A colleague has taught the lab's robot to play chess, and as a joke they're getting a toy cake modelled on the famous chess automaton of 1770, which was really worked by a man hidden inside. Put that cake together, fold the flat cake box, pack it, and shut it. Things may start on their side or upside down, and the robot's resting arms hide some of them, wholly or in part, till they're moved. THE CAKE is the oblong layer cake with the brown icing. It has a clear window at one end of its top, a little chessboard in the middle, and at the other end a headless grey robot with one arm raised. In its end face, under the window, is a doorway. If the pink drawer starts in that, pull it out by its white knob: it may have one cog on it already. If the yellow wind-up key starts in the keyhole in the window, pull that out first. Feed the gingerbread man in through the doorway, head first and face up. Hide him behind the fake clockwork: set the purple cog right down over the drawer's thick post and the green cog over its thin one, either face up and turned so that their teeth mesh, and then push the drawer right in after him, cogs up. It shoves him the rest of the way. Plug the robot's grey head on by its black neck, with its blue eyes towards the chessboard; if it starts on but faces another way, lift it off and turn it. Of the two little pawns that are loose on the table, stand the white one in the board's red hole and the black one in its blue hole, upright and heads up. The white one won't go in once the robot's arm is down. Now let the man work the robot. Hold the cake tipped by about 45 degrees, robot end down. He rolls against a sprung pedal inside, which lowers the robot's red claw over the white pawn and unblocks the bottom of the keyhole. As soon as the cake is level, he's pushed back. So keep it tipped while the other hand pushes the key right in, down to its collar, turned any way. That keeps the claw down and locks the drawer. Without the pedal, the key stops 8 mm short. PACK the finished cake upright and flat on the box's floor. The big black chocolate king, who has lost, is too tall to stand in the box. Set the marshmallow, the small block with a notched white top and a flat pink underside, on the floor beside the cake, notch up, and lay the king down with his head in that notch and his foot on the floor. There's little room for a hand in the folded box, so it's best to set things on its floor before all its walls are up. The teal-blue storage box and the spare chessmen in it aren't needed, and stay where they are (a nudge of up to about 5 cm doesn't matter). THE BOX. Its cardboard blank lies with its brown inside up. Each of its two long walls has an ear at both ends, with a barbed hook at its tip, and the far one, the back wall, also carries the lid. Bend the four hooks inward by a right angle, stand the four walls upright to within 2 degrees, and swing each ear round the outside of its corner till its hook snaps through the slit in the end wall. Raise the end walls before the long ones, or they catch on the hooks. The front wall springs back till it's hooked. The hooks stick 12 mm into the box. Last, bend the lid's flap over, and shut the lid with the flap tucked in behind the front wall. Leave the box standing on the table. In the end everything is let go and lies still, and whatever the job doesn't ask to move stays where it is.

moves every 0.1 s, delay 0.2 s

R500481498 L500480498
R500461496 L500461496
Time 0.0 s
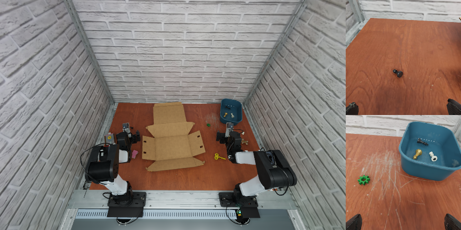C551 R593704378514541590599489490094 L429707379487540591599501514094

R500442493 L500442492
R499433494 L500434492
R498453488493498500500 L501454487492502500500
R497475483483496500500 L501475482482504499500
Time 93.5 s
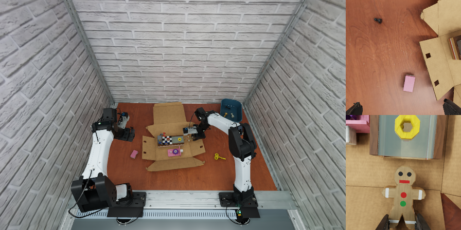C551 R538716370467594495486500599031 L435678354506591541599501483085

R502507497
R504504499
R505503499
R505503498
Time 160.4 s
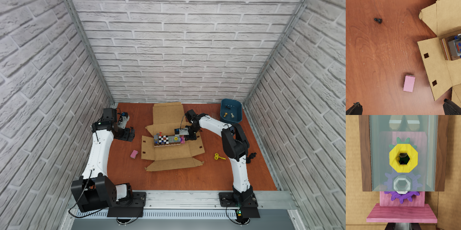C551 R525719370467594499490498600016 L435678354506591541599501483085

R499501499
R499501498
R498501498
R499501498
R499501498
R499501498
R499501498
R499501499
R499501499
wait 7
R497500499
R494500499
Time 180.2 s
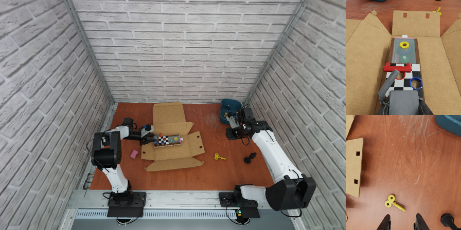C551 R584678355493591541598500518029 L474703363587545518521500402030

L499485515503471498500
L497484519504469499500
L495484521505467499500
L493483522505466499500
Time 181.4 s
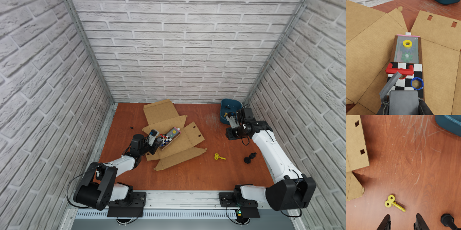C551 R584678355493591541598500518029 L480703359555547569579498438030

L473482520507455499500
L471482518507455499500
L471481518507455499500
L471482518507454499500
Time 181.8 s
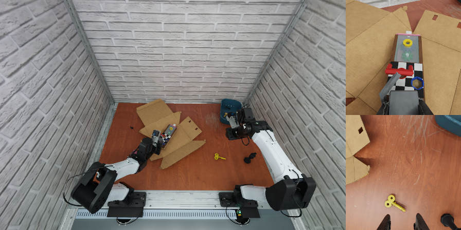C551 R584678355493591541598500518029 L482703360534548581592500461030

L471482516507454499500
L471482514508463499500
L471482511508472500500
L473482509508479500500
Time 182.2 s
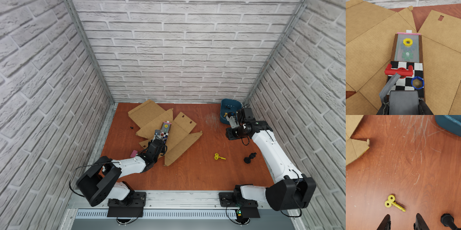C551 R584678355493591541598500518029 L481703362509548587599500489030

L478482509508483501500
L482482509507487501500
L485482509507488501500
L486482509507489500500
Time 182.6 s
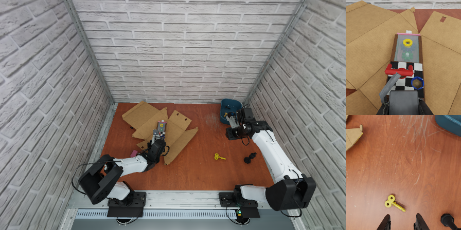C551 R584678355493591541598500518029 L478703362499547588600501501030

L486482509507489500500
L486482509507489501500
L486482509507489501500
L486482509507489501500
L486482509507489500500
L486482509507489501500
L487482509507490500500
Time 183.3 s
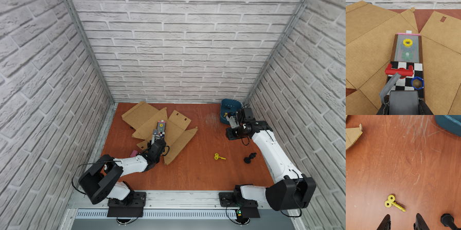C551 R584678355493591541598500518029 L478703362498548588600501502030

L488482509508491500500
L489482509508491500500
L489482509508491500500
L489482508507491500500
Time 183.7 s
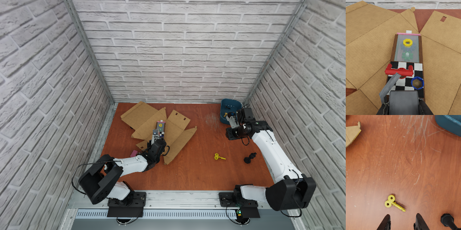C551 R584678355493591541598500518029 L477703362497548588600501503030

L489482508507491500500
L489482508507492500500
L490482508508492500500
L490482508508492500500
L490482508507492500500
L490482508507492500500
L490482508507492500500
R494504501504493497500 L490482508508492500500
R487507502507486494500 L490482508508492500500
R482512503510481492500 L490482508507492499500
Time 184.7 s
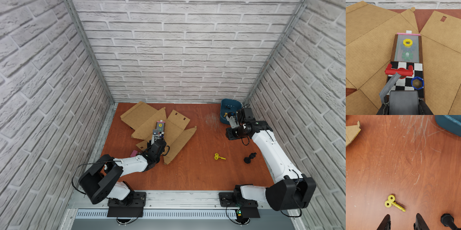C551 R584678355493591541598499518029 L477703362496548588600502504030

R479513506511478491500 L492483508507493499500
R480513509512478491500 L493483508507493499500
R480511511513477491500 L493483508507494499500
R479511511513477491500 L493483508507494499500
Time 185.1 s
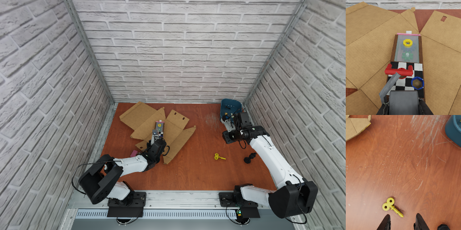C551 R579681354491588547593491535029 L476703362494547588600503505030

R478510511514476490500 L494482508507494498500
R478510511514476490500 L494483508507494498500
R478510510514476491500 L494483508507494498500
R478509511514476491500 L494483508507494498500
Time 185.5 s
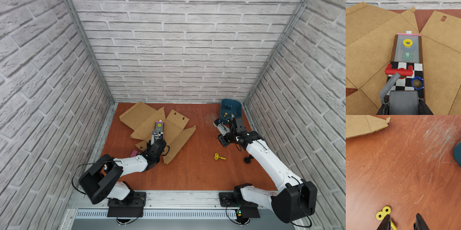C551 R573685355487584553581478554029 L476703362494547588600503505030

R477509510514476491500 L494483508507494498500
R476509510515476491500 L494483508507494498500
R475509509514476491500 L494483508507494498500
R475509509514475492500 L496484507506495498500
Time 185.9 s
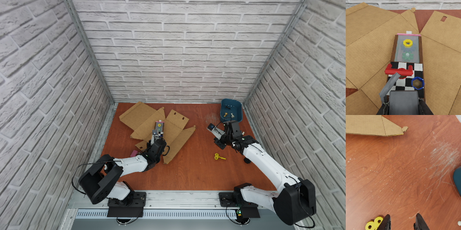C551 R567689357482579559564464568029 L476702362493547588600503506030

R474508509514475492500 L499486506505497498500
R473511508514475492500 L501489505505499498500
R472514507513474492500 L502490504504499498500
R472515507512474492500 L502490504504500498500
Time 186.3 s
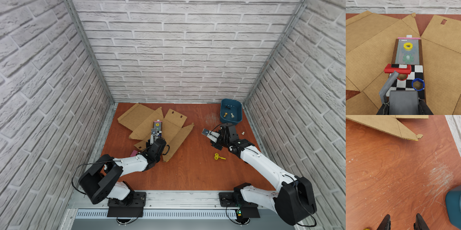C551 R562691358475573563543450575029 L474701363489545589599503510030

R472514506512474492500 L503491504504500497500
R471513505513474492500 L503491504504500497500
R470514504513473492500 L503491504504500498500
R471515504512473492500 L503491504504500498500
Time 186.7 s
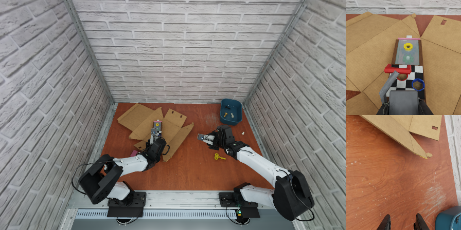C551 R555695360467569564520438576029 L474701363489545589599504511030

R471515504512473492500 L503491504504500498500
R471514503512473492500 L503491504504500497500
R471515501512473492500 L503491504504500497500
R471516500512473492500 L503492503503500498500
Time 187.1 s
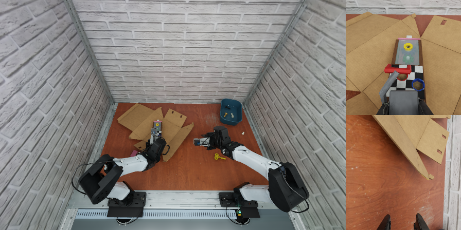C551 R549699362458566563495429571029 L474700364489544589599503511030

R472516499512473492500 L503493503503500498500
R472516498511473492500 L503493503503501498500
R472516498511473492500 L503493503503501498500
R474516499510476493500 L503493503502501498500
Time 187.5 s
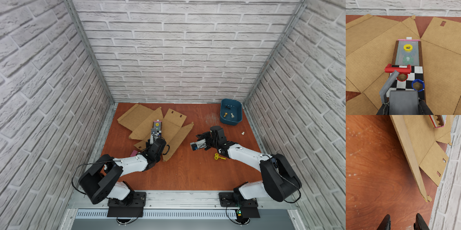C551 R542702363449563558472424559029 L474700364489544589599503511030

R477514500510479495500 L503493502502501498500
R480509502509484498500 L503494502
R485508501506489500500 L503494502
R488508500503492501500 L503494502
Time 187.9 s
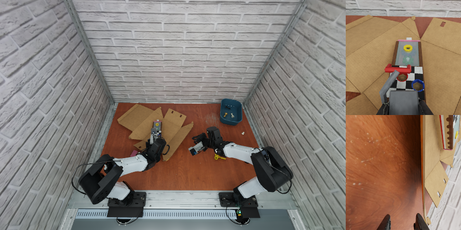C551 R537708363443564552455423545029 L474700364489543589599503511030

R490510499501495501500 L503494502
R492512497500496501500 L503494502
R493514497500497501500 L503494502
R494515496499497501500 L503494502
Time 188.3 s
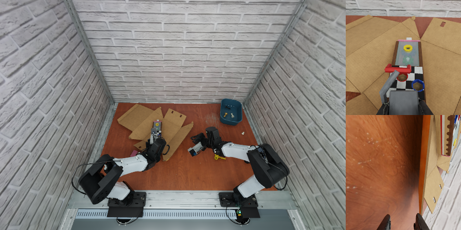C551 R535709364441562552452421539029 L474700364489543589599503511030

R495515494498497501500 L503494502
R495514492497497501500 L503495502
R496512492497497501500 L504496501
R496512492497497501500 L504498501
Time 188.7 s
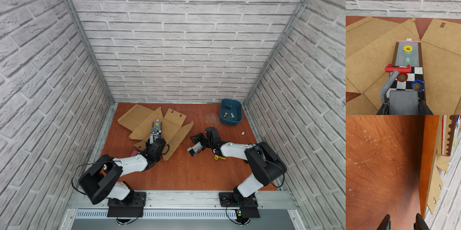C551 R534710366441561553452421537029 L474699364488543590599502512030

R496513492497497500500 L503508496497502501500
R497513491497498500500 L502517493494503503500
R497513491497498500500 L502519492493504504500
R497513491496498500500 L503520492493504504500
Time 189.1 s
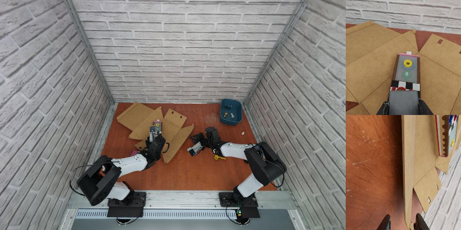C551 R534710366440560553452420536029 L474693367488536592599497515030

R497512492496498500500 L503520492492504504500
R497512492497498500500 L503521492492504504500
R497512492497498500500 L503521492492505504500
R497512492497498500500 L503521492492505504500
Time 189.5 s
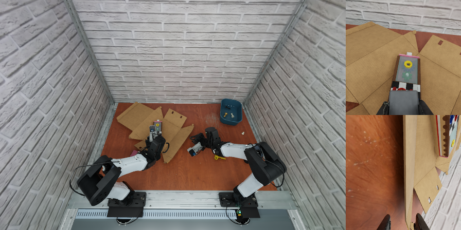C551 R534710365440560553452420536029 L474693367487536593599496515030

R497512492496498500500 L503521492492505504500
R497512492496498500500 L504521492492505504500
R497511493497498500500 L504521492492505504500
R497510493497498500500 L504521492492505504500
R497509493497498500500 L504521492492505504500
R497509493497498500500 L504521492492505504500
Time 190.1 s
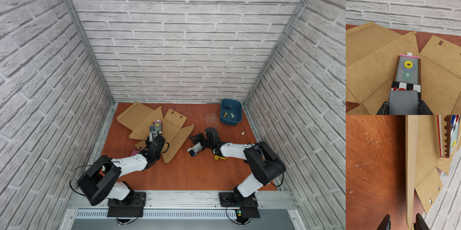C551 R534711365440560552452420537029 L474693367487536593599496515030

R498509493497498500500 L504521492492505504500
R498509493497498500500 L503520492492504504500
R498509493497498500500 L501518493494503504500
R498509493497498500500 L500515495495502503500
R498509494497498500500 L500512495496502502500
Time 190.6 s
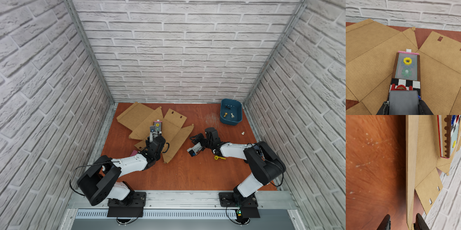C551 R534711365440560552452420536029 L474695366489538592599498513030

R498508495 L500511496497501502500
R498505497 L500510496497501502500
R498502498 L499510496497501502500
R499502498 L499510496497501502500
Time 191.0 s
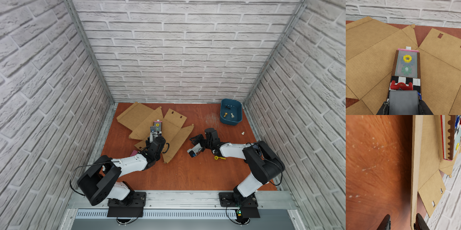C551 R534713364440562551451421538029 L474695366489540591599498513030

R499502498 L499510496497501502500
R497503501500498501500 L499502496497501502500
R495504505499497500500 L499494496497501502500
R493504509500496500500 L499485497
R492501513500495501500 L501475499
R491498515501495501500 L499471502
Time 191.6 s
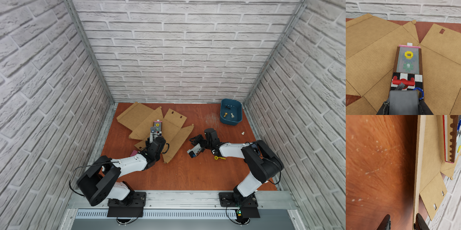C551 R533715364439562549450422538029 L473697365488542590599501512030

R492499514501495501500 L497474503501502500500
R492501511500497501500 L490480504500509501500
R493503510 L485482506500516501500
R493502510 L481484508500522501500
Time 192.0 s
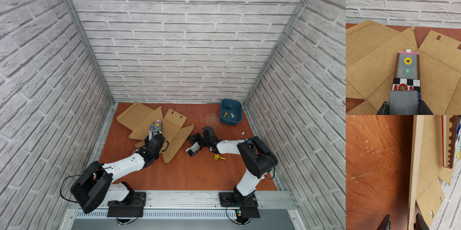C551 R530715367436561546449421534029 L473689365490542590599500511030

R493501511 L484491506500527502500
R495499510 L498498503499524502500
R494498509 L504498502500525502500
R493498509 L506495501501524501500
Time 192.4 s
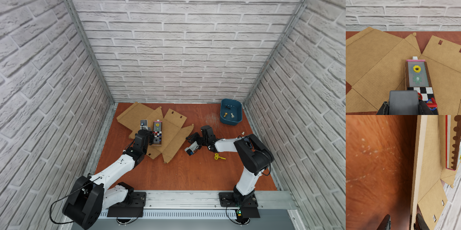C551 R528717369436562544448422535029 L462685368501542591600500499030

R492498509 L498493502502522501500
R493498508 L502492501502517500500
R494497507 L506492500502517500500
R494497508 L506491500503515500500
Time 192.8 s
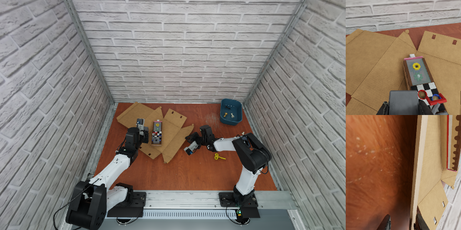C551 R527718370435562544448422534029 L458685370517544588598501481030

R494497509 L502489502503513500500
R494497509 L500488504503512500500
R495498508 L501487505503513499500
R495498508 L500487506503513499500
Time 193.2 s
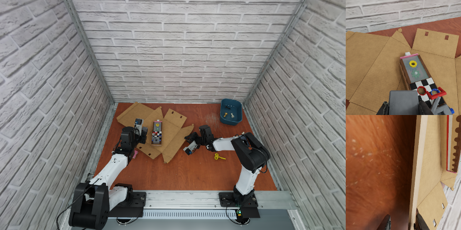C551 R526719370435562544448422534029 L457685369525544586596501472030

R496498508 L503489504503511499500
R497497508 L506490502503508500500
R497496507 L508490502503506500500
R497496507 L506490502503504500500
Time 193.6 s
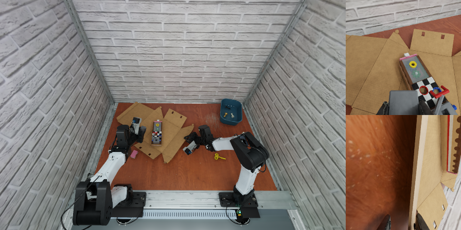C551 R526719370435562543448422534029 L456685370532544584594500465030

R498496507 L504490503503503499500
R498496507 L504490503503503499500
R498496507 L504490503503503499500
R498496507 L504490503503503499500
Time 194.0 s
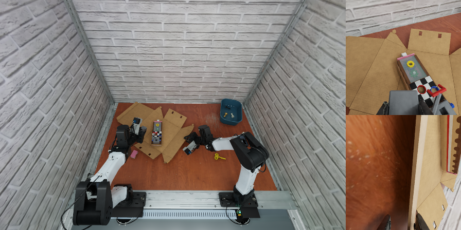C551 R525719370435562543448422534029 L456685370533544583593500463030

R498496507 L503490504503502499500
R498497506 L503490504503502500500
R499499504 L503490504503502500500
L503490504503502500500
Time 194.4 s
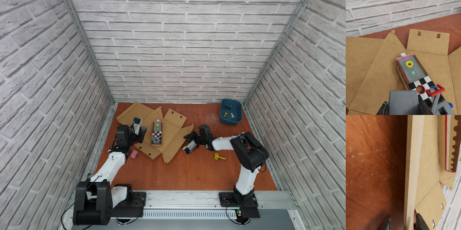C551 R525718372435561545449421534029 L457685370534544583593500462030

L503490504502502499500
L502490504502502499500
L502491503
L502495502
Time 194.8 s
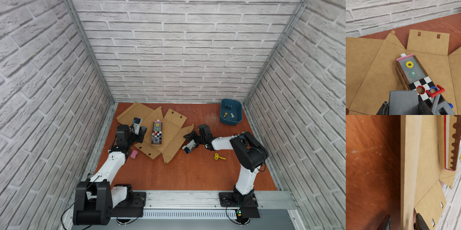C551 R525718372435561545449421534029 L457684370534544583592500462030

L502495502
L501495502
L501495502
L502495502
L501495502
L501495502
L501495502
L501495502
L501495502
L501495502
L501495502
L500496502
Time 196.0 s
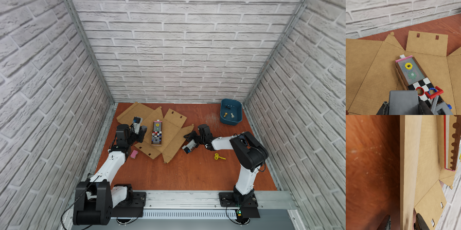C551 R525718372435561545449421534029 L457683370535543583592500461030

L500498501
hold
hold
hold
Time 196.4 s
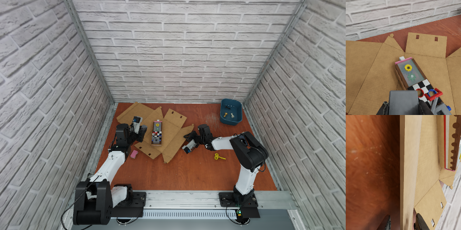C551 R525718372435561545449421534029 L457682371536543583592500460030

R499497500500500499490
R498495501500500499490
R497493502500500499485
R497492501500500499490
R497492500499500499492
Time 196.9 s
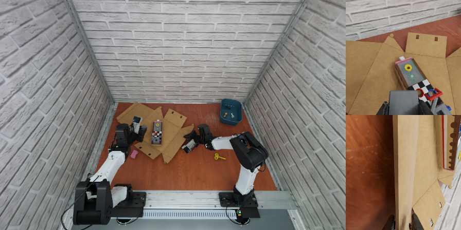C551 R524717373435561546449421534018 L457682371536543583592500460030

R496490501
R495488501500500500492
R495488501501500501494
R499494497
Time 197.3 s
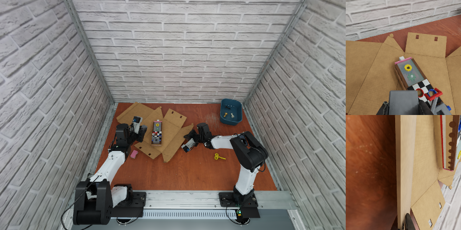C551 R523716374435562545449421534005 L457682371536543583592500460030

R502499495
R502499495
R502500495
R502499495
